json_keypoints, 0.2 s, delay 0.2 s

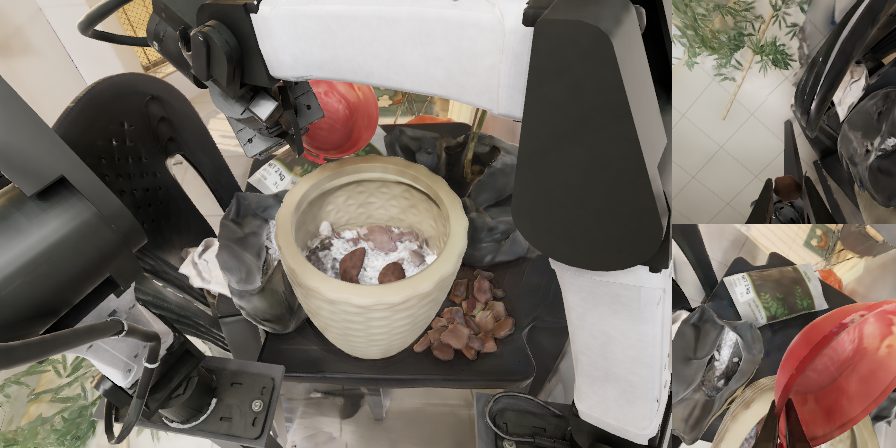R 307 145 378, 67 5 -74, 43 -85 32, 4. L 112 446 356, 15 22 -96, 83 -55 0, 19. Camera -112 -13 707, 61 16 -77, 16 -98 -8
{"right": {"points": [227.3, 138.3, 467.7, 302.3, 154.8, 374.7, 312.3, 134.9, 382.3]}, "left": {"points": [93.3, 419.1, 471.7, 127.6, 435.1, 356.2, 95.5, 456.4, 356.0]}}

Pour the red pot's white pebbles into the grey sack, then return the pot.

{"right": {"points": [221.9, 80.7, 468.3, 288.9, 95.7, 369.3, 299.2, 79.9, 375.9]}, "left": {"points": [98.8, 400.2, 472.1, 126.1, 420.9, 356.7, 110.0, 432.7, 356.7]}}
